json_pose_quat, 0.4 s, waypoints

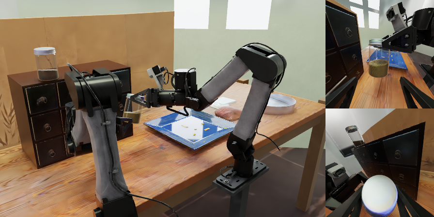R 364 -81 214, 78 62 -5, 57 -75 -32, 65. L 347 8 163, 20 -98 -3, -98 -20 6, 92. Camera -430 494 559, 70 -62 -37, -66 -75 0
{"right": {"position": [0.364, -0.081, 0.214], "rotation": [0.328, -0.715, -0.124, -0.604], "gripper": 0.065}, "left": {"position": [0.347, 0.008, 0.163], "rotation": [0.455, 0.570, -0.437, 0.527], "gripper": 0.092}}

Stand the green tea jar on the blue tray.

{"right": {"position": [0.358, -0.078, 0.225], "rotation": [0.350, -0.698, -0.127, -0.612], "gripper": 0.024}, "left": {"position": [0.347, 0.005, 0.173], "rotation": [0.459, 0.548, -0.451, 0.534]}}
